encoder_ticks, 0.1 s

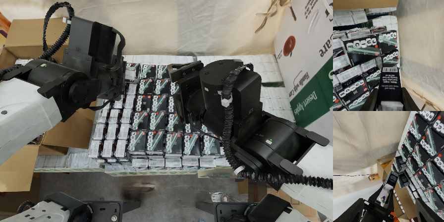R joints 39 62 40 -4 7 97, 292 -14 286, 76 48 -44, -41 -17 -90, 75. L joints -20 76 55 -29 -12 -98, 350 137 238, 67 -3 -75, 74 -13 66, 33. Camera 53 1 631, 43 1 -90, 1 -100 -1
2497,2753,2506,1997,2127,3157,75,1817,2909,2676,1717,1912,935,33

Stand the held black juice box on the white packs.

2522,2744,2481,2072,2147,3229,74,1762,2851,2621,1867,1870,880,27
